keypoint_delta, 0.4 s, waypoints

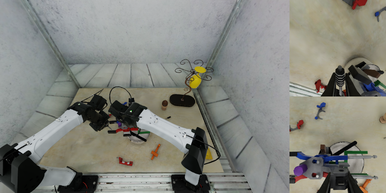R -65 581 330, -2 87 50, 100 -1 7, 27. L -237 641 331, 13 97 22, 61 -25 75, 12. Camera 792, 0 75 66, 100 0 0

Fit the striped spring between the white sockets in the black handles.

R500500500527500502474500498 L501503498500502491514497509
